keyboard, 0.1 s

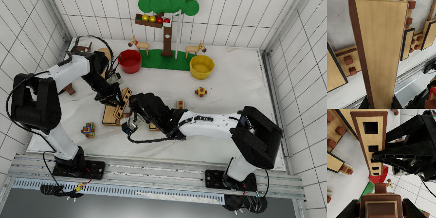R -107 685 403, -59 47 66, -45 -86 22, 53. L -180 728 417, 50 83 -24, 85 -52 -5, 22. Camera 847, 1 88 48, 100 -1 0

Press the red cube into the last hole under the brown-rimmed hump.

R> x41 L> d1 w1 x22
